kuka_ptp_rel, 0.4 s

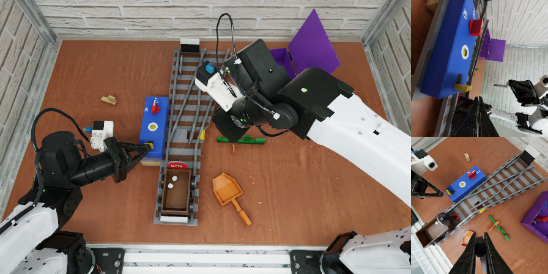R joints 43 89 85 -52 -5 -5, 285 -23 217, 34 44 -83, 76 -65 -3, 14. L joints -6 57 15 16 48 -69, 249 153 128, 52 -80 -31, 18 -25 95, 0. Camera -6 6 716, 44 0 -90, 1 -100 0

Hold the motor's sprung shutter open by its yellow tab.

R: PTP_REL {A1 4.83, A2 7.31, A3 7.68, A4 0.77, A5 2.90, A6 2.66}
R: GRIP(0.0)
